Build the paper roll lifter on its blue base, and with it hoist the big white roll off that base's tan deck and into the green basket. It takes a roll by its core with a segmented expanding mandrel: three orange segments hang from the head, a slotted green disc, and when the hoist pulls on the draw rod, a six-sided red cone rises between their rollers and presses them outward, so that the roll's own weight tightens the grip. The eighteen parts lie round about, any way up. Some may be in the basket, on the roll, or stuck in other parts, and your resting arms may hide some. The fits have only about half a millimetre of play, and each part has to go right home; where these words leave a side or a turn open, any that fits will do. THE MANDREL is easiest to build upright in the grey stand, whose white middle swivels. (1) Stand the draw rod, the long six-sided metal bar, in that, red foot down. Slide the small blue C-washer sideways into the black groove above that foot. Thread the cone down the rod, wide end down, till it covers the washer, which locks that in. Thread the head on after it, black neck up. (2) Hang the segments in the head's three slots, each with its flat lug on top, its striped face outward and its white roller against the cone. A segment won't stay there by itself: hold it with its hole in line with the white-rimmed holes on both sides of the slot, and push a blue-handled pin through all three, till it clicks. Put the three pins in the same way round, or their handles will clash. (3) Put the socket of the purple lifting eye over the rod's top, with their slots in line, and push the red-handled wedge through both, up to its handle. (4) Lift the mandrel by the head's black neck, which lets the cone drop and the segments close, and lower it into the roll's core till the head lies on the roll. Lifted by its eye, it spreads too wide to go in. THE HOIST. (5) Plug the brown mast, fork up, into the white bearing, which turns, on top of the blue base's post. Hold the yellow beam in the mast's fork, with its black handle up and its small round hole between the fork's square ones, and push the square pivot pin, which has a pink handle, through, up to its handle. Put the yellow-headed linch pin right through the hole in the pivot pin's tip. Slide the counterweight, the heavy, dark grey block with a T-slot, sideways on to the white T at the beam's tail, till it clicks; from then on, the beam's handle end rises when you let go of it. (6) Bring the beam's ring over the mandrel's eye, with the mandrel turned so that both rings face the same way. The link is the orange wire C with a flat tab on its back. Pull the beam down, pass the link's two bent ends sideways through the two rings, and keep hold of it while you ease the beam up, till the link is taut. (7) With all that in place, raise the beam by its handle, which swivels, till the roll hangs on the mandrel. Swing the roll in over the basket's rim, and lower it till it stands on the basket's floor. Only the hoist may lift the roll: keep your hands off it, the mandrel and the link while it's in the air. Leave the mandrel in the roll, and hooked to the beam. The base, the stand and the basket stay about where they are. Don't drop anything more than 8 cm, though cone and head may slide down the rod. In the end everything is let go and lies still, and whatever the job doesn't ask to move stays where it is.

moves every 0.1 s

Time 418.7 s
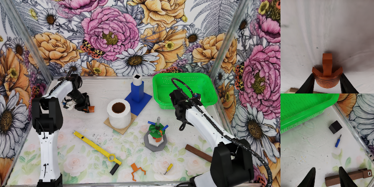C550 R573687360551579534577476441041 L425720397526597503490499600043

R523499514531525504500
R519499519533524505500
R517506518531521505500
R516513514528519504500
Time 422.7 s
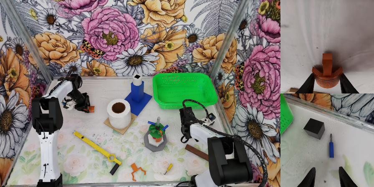C550 R589710358561570538548505412041 L425720397526597503490499600043

R505517515503497503500
R507521506499498502500
R509523502497499501500
R506519501497499501500
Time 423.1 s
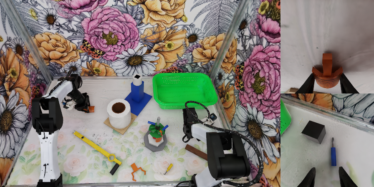C550 R592714360562569538548505412041 L425720397526597503490499600043

R503516501497498501500
R503515500497499502500
R504516498497499502500
R504518497496499502500
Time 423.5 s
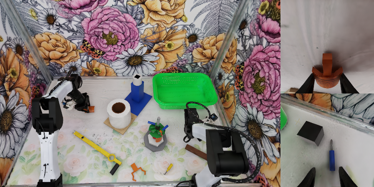C550 R594716360562569536547504412041 L425720397526597503490499600043

R502516497497499502500
R501515497496499502500
R501515496496499502500
R501515496496499502500
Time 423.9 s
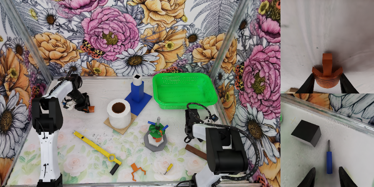C550 R595717360563569535547502412041 L425720397526597503490499600043

R499513497497499502500
R498512498498499503500
R498511498498499503500
R497511498498499503500
R497511498498499503500
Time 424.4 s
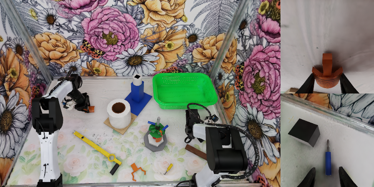C550 R596718359563570534547500412041 L425720397526597503490499600043

R497510498
R498506499
R499502500
hold
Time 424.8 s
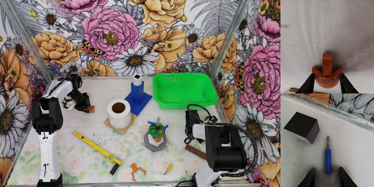C550 R595720359561572533548500412041 L425720397526597503490499600043

hold
R501500500500500499460
R501500500500500499460
R501500500500500499482
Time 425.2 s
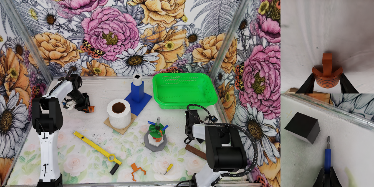C550 R595720359561572534548501412010 L425720397526597503490499600043

R501500499500500499490
R501500499500501499490
R501500499500501499490
hold
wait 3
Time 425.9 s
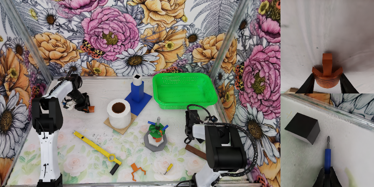C550 R595720359561571534548501412010 L425720397526597503490499600043

R500501497498500500490 L502489496498500499490
R499503496 L505477492497500497490
R499503496 L504472492497501497490
R499503496 L504471492498501497490
